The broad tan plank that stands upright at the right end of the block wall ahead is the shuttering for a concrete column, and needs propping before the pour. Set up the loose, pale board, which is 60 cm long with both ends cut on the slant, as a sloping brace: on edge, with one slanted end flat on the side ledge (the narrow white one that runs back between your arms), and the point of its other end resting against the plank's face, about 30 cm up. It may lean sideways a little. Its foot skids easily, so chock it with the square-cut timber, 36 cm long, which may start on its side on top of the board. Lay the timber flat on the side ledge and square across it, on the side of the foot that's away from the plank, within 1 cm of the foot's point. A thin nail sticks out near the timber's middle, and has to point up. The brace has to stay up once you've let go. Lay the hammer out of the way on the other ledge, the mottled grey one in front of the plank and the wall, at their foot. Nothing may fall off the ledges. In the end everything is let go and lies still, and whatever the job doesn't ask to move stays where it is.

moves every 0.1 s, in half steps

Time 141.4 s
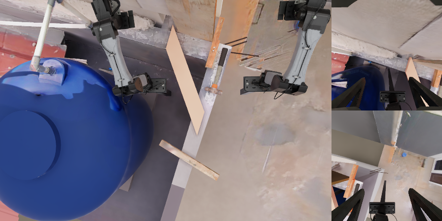C599 R588773348501588547600499500092 L412775348500589546600499503093

L515506486498500500460
L532512471496502499460
L551516456494502500475
L560512444496502499493
L558512444496500499500
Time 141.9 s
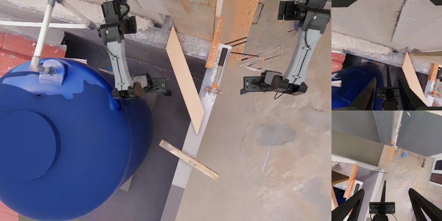C599 R588773348501588547600499500092 L421779342504591541600497497047

L555516447493498498500
L555524449491498498500
L559528448491496498500
L538516462496494499500
L536516464495492497500
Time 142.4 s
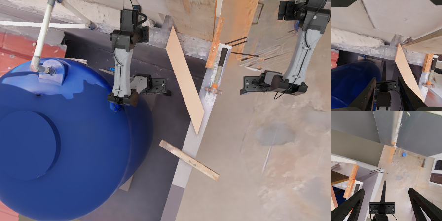C599 R588773348501588547600499500092 L434785333508594535600495492047

L542522463493496498500
L557530455489498499500
L537518466494496500500
L536518470494494500500
L543522466494494500500
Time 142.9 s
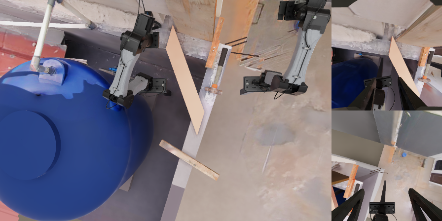C599 R588773348501588547600499500092 L445790326510596527599493488047

L558530459491498498500
L536520472496494499500
L538518478496492499500
L550522477496496499500
L565532471492498500500
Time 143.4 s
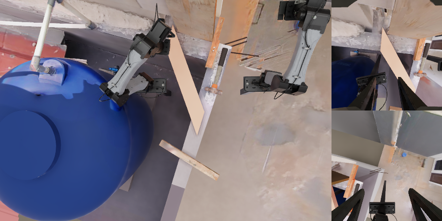C599 R588773348501588547600499500092 L457796319512597520598491483047

L543524481494494501500
L543524481494494501500
L552524477496496501500
L564532469492498502500
L542524479495496503500
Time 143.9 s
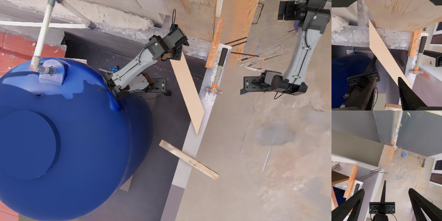C599 R588773348501588547600499500092 L469802313512598514598491480047

L544524479494494501500
L553526474496496499500
L567534464492498502500
L545526474492496502500
L545526472494496501500
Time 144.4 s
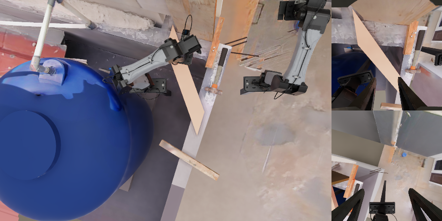C599 R588773348501588547600499500092 L480807308510599510597492479047

L554524470493498498500
L568534460492500500500
L548524471494498500500
L550522471493496498500
L560520468493498496500
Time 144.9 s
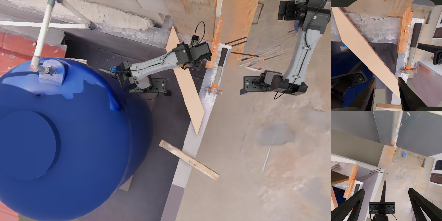C599 R588773348501588547600499500092 L490814302509599506597492477047

L573528461491500498500
L557516471493498496500
L561510470496498493500
L568510466496498491500
L580520459494500493500
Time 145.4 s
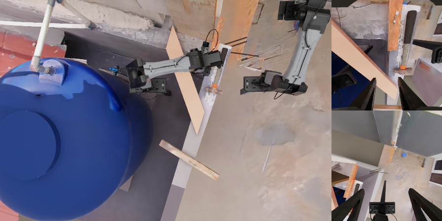C599 R588773348501588547600499500092 L501821295509600501597492475047

L559514471495498495500
L557510471494498493500
L557506471496498491500
L562508468496498491500
L552510470495498495500
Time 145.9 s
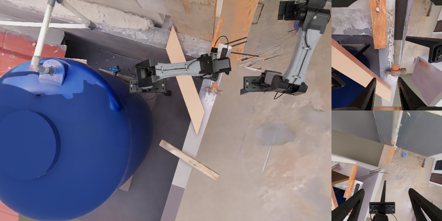C599 R588773348501588547600499500092 L509827290509600498596491474047

L544504479497498495500
L539498482498498492500
L535496483498498492500
L535494483498500492500
L533496483499500494500
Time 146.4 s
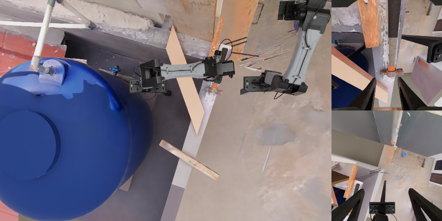C599 R588773348501588547600499500092 L513830287509600497596491474047

L533496483499500494500
L533496485499498494500
L533496485499498494500
L528494489499498494500
L524490490498500492500
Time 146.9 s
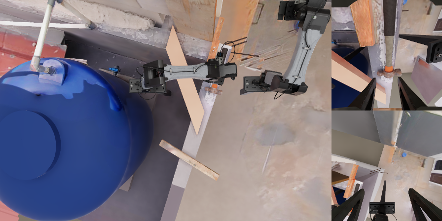C599 R588773348501588547600499500092 L516831285509600497596491474047

L521488493498500492500
L521488493499500494500
L519488493
L519488493
L513492495
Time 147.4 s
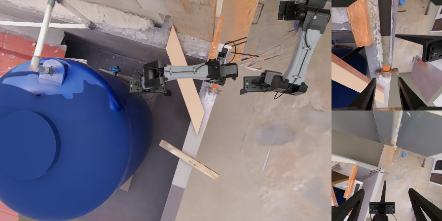C599 R588773348501588547600499500092 L518830285511599496596488474047

L507498496
L504500499
hold
hold
hold
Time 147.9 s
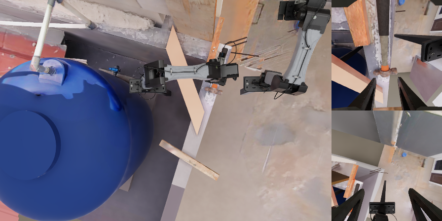C599 R588773348501588547600499500092 L518830284511599496596488474047

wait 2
L500516500
L500532498
L497558497
L483576496499500504500
L474578496498498509500
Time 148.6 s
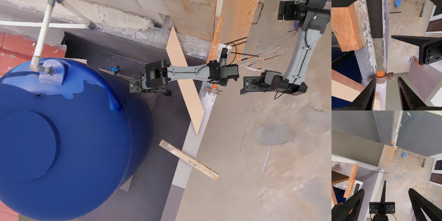C599 R588773348501588547600499500092 L522836284516599496595483474047

L472566497499498511500
L479554497500500508500
L479548497500500506500
L476544496500500506500
L477536498500500508500
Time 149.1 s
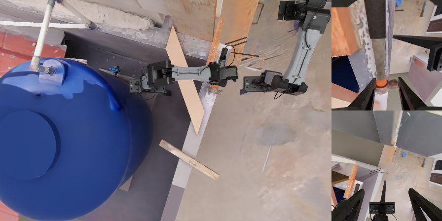C599 R588773348501588547600499500092 L521843284516599496595483475047

L477534498500500508500
L479534497500500506500
L477536498500500506500
L475536498500500508500
L475534498500500508500
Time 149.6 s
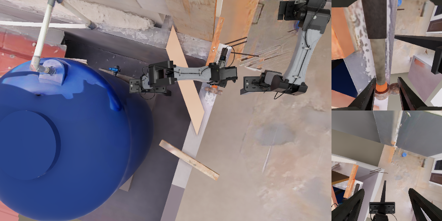C599 R588773348501588547600499500092 L522846284516599496595483475047

L477526498500500508500
L477522500500500508500
L477522500500500506500
L477522500500500506500
L477522498500500508500
L481516499500500506500
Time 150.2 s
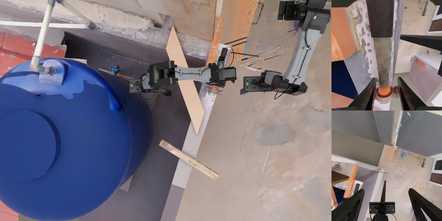C599 R588773348501588547600499500092 L520849283514599496596486475047

L490508501
L494502501
hold
hold
hold
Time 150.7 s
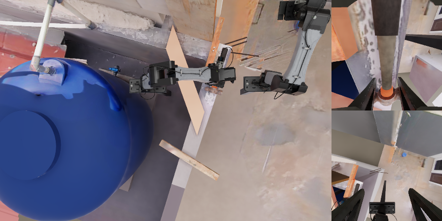C599 R588773348501588547600499500092 L518850283513599496596487475047

L502498500500500500460
L502498500500500500460
L502498501500500498477
L502498501500500498480
L502498500500500498480
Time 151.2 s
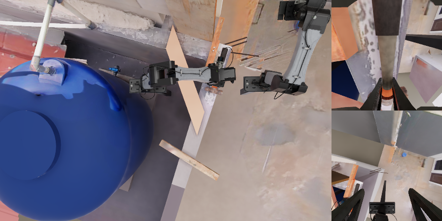C599 R588773348501588547600499500092 L518850283512599496596487475022

L502498500500500500480
R483508490496498499500 L501474496
R466516480494496500500 L500452494
R448526466489496499500 L492426492499494496490
R442526457489498499500 L491400490500488492490
R446522456491500498500 L496386491500484485490
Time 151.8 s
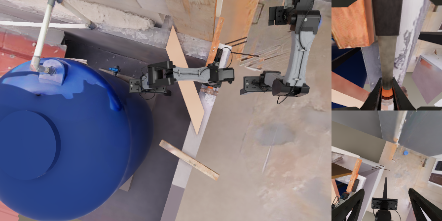C599 R578777343498591541600499507092 L512846282504600494597494476022

R447524456490500501500 L490392502503476479490
R445528454490500501500 L471410518504464483490
R446526456490500501500 L457432525505460486490
R447526454490500501500 L443454535504460493490
R447526452490502501500 L438464547503458495490
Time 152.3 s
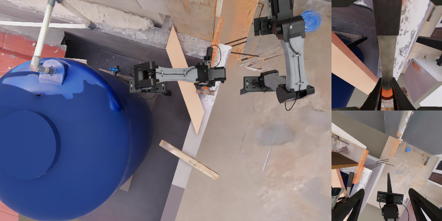C599 R565783334495594533599501513092 L503836282510599494599490494022

R449526455490502501500 L440466550505458497490
R449526453492502500500 L443468552505458495490
R448528451492502500500 L443470552505460495490
R452526450490502501500 L443474554505462495490
R454526450490502501500 L444476555505462495490
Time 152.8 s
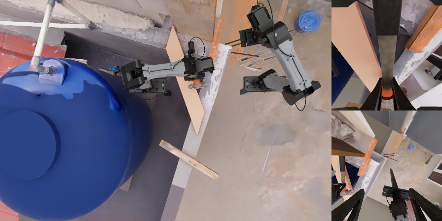C599 R552789324493597525598502520092 L490834290509599495598492519022

R452526448490502501500 L442480558505460495490
R454526450489502499500 L444482555505462497490
R452526450489502499500 L443484554505464497490
R450528451489502497500 L442484556507464496490
R451530453488502495500 L444486555507464496490
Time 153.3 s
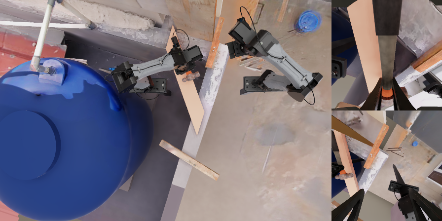C599 R540793313492598517597504526092 L478834300510599498590492543022

R447530456488502493500 L442486558508464498490
R443528455486502493500 L441488560508464498490
R444528458488502495500 L440488558510466498490
R436524458487502497500 L439488559510468499490
R430520458485502500500 L437488559512468499490
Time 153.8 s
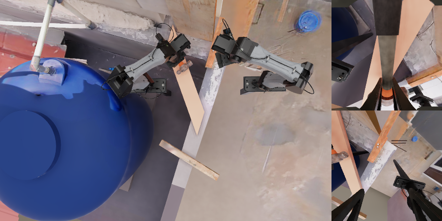C599 R529800303498600508596499529092 L466834310511599501575491565022

R426518461485500500500 L439488559513472501490
R419512465486500501500 L435488560513472501490
R414512468486500503500 L431488563515472502490
R415512472486500503500 L430488559515472502490
R414516476486500501500 L431486561516474504490
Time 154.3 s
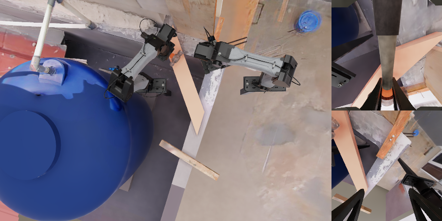C599 R515806297503600499595497532092 L453835320510599505557490582022

R410518479484500504500 L428484566517472504490
R411518481484500504500 L427484564518474506490
R414522485484500504500 L425486562516474506490
R413524489484498504500 L423486563514474507490
R413526491486498503500 L423486563514474507490
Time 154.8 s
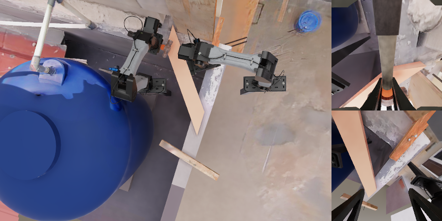C599 R499812296506599491595497532092 L439835329509599512537486592022

R412530493485498506500 L425496564512474507490
R410532496485498506500 L429504570514474505490
R417530498485498506500 L434508566512476505490
R417536498485496506500 L455520549510486506490
R418540500485496506500 L474530535508496506490
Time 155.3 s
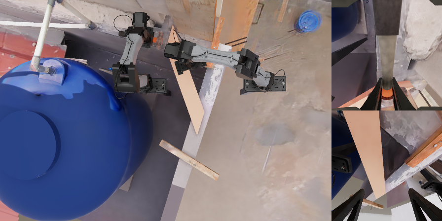C599 R484820296506598483595500532092 L429841340507598518520481596022

R422540501487494505500 L484536525505500505490
R438546499489494505500 L485536506
R452548498491496504500 L486526503
R462544497491496506500 L487516507503500505490
R465536499493496506500 L488510511505500505490
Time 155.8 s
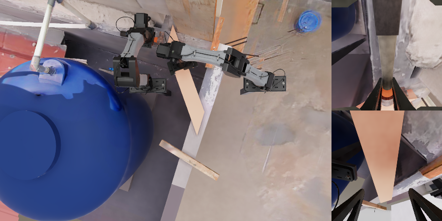C599 R475830296506597479594501533092 L429848341506598518520481596022

R472526497493496506500 L487506507503500505490
R477524498495496505500 L487500507503500505490
R479520499497496505500 L488496509503500505490
R485522498497496503500 L488496509503500505490
R487526499 L488494509503500505490
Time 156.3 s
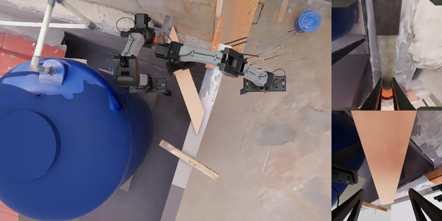C599 R472834296505597478594503533092 L429849341506598518520481596022

R489528499 L487494507503500505490
R493530496 L488494509503500505490
R499532494 L489494507503500505490
R503528495495498497500 L492494508
R503524495495498497500 L496494507
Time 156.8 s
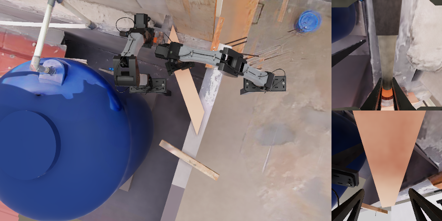C599 R471836297503598478594504533092 L428849341505598518521481596022

R501520496 L498496507
R500520494 L500494506
R500518494 L500496506
R500518494 L501496504
R501516496 L501496504
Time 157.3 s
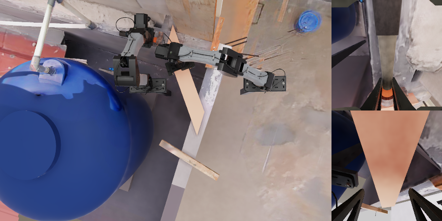C599 R471837296504597477594504534092 L427849341504598518521481596022

R501510498 L501496504
R500504498 L501496504
L501496504
L501496504
L501496504
L501496504
L501496504
L501496504
L501496504
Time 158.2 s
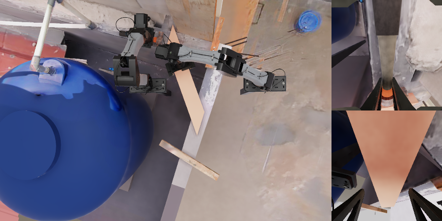C599 R471839296505597476594504534092 L427849341504598519521481596022

L500496502
hold
hold
hold
R499508502 L500498500500500500526
R499518502499500502500 L500498500500500500526
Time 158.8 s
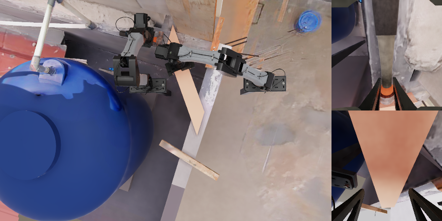C599 R470839296503597476594505534092 L427848343504598520521479596036

R502528501 L500480498500500500520
R510534499 L500472485
R510534499 L499450480
R508532500 L498436482
R510524499 L499452488
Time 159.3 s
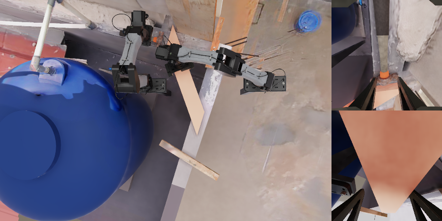C599 R469844296502597476594506535092 L427836342504597522521478595046

R510522499 L499462486
R510520499 L496472476493500498500
R508520500 L496472474493500498500
R510518499 L498474482
R510514499 L501488487
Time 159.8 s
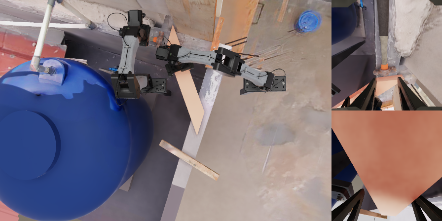C599 R469847296502597476594506535092 L426827340503597523520477595046

R510510499 L500494485493502498500
R510508499 L502498483493502498500
R510508499 L502496485493502498500
R510508499 L500494485495502497500
R508506498 L500494485493502498500
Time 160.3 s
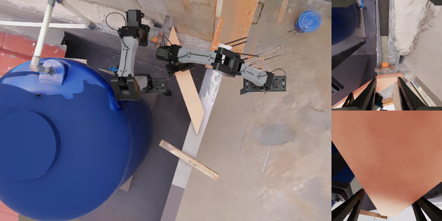C599 R470848296503597476594506535092 L425824338503597523520477595046

R506504500 L502494485493502498500
R504502501 L503498489495502497500
R504502501 L503506489495502497500
L503510489493502498500
L503512489491502498500
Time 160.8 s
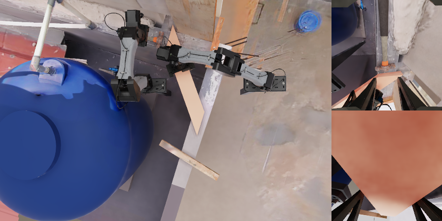C599 R471848296504597475594505535092 L425822338503597524521476595046

L503514489491502498500
L504514491491502498500
L502514491493500498500
L502512493493500498500
L502512493493500498500
